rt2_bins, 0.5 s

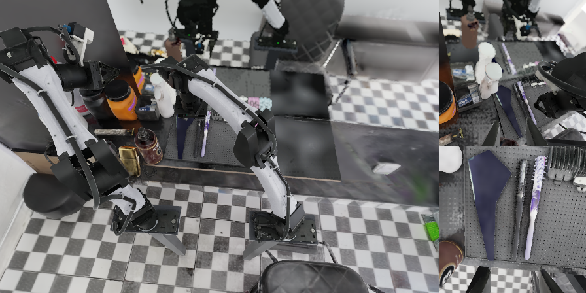R 322 102 158, 16 1 -99, 5 -100 -1, 41. L 309 306 360, 71 -50 -51, -35 -86 36, 23. Camera -166 -7 831, 49 1 -87, 6 -100 2

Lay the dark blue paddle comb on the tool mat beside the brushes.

0 129 127 129 128 128 128 143 128 128 128 128 128 128 190
